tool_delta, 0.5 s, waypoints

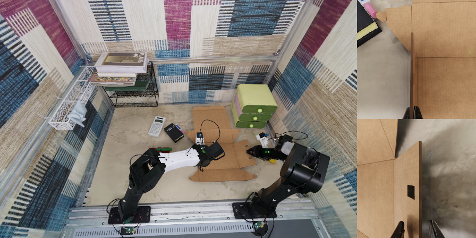R 406 842 414, -52 74 43, 82 57 2, 29. L 91 802 406, -4 77 64, 100 3 3, 2. Camera 883, -2 78 63, 100 3 0

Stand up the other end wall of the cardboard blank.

R502484493500501500481 L500500500500500500498
